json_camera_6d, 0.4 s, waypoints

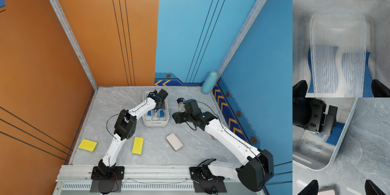R 211 117 807, -27 4 96, 92 -26 27, 67. L 74 75 976, 2 20 98, 100 -4 -2, 94. Camera 881, -1 -64 -77
{"right": {"position": [0.211, 0.117, 0.807], "rotation": [-0.265, -0.964, -0.031, 0.925, -0.263, 0.275], "gripper": 0.067}, "left": {"position": [0.074, 0.075, 0.976], "rotation": [-0.033, -0.979, 0.203, 0.999, -0.037, -0.017], "gripper": 0.094}}

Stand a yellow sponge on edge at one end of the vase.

{"right": {"position": [0.211, 0.117, 0.807], "rotation": [-0.265, -0.964, -0.029, 0.925, -0.262, 0.274], "gripper": 0.067}, "left": {"position": [0.063, 0.012, 0.899], "rotation": [-0.134, -0.983, 0.125, 0.987, -0.144, -0.077], "gripper": 0.094}}
